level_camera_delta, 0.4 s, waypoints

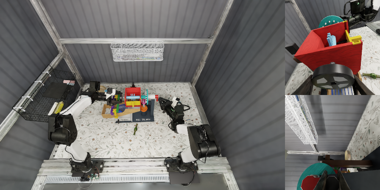R 128 694 517, -51 0 86, 0 100 0, 16. L -161 653 501, 96 25 10, 3 28 -96, 61. Camera 894, -1 78 63, 100 1 0

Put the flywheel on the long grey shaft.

R497500498500498500484 L500504501500499501459
